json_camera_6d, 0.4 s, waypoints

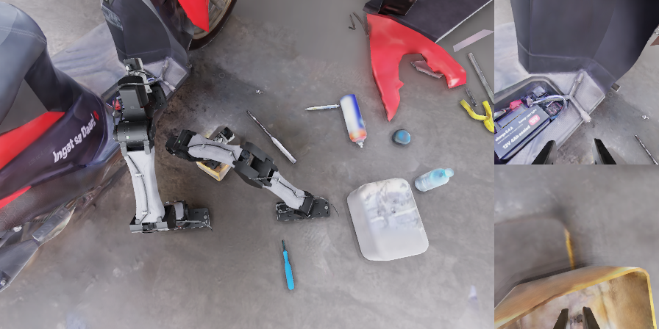R -94 -42 1280, 46 -3 89, 66 69 -31, 13. L -278 -226 969, -8 -64 77, 98 -20 -7, 32. Camera 1298, 0 -27 -96
{"right": {"position": [-0.094, -0.042, 1.280], "rotation": [0.600, -0.727, -0.336, 0.655, 0.686, -0.315], "gripper": 0.013}, "left": {"position": [-0.278, -0.226, 0.969], "rotation": [-0.193, -0.744, -0.640, 0.978, -0.197, -0.067], "gripper": 0.032}}

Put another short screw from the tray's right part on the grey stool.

{"right": {"position": [-0.073, -0.029, 1.322], "rotation": [0.507, -0.780, -0.368, 0.636, 0.626, -0.451], "gripper": 0.012}, "left": {"position": [-0.278, -0.226, 0.969], "rotation": [-0.193, -0.743, -0.641, 0.978, -0.196, -0.067], "gripper": 0.033}}
